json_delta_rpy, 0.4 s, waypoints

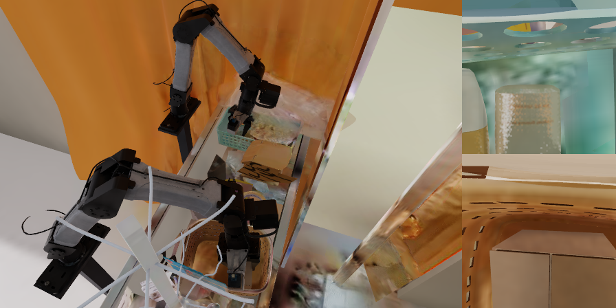R 447 -173 40, 23 -23 -94, -94 -30 -16, 57. L 258 295 19, -11 -31 -94, -99 9 9, 42. Camera 519 -435 820, -24 60 -77, 93 37 0

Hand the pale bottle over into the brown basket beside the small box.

{"right": {"position": {"x": -0.8, "y": 4.2, "z": -3.0}, "rotation": {"roll": 1.2, "pitch": 0.3, "yaw": 0.1}, "grip": 0.49}, "left": {"position": {"x": -0.8, "y": -3.7, "z": -1.1}, "rotation": {"roll": -1.0, "pitch": -0.1, "yaw": 0.1}, "grip": 0.45}}
